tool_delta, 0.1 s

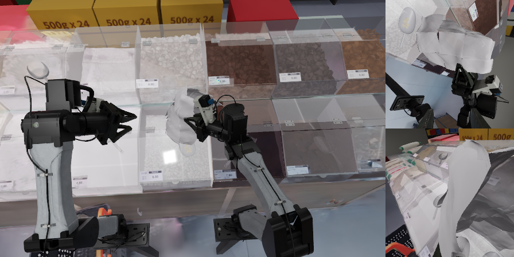R -21 633 455, -84 20 51, 54 19 82, 11. L -184 533 373, 61 63 48, 43 -77 46, 40. Camera 1064, 0 84 55, 100 1 0

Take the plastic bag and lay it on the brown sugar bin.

R518535493492501513489 L492509485493499510501
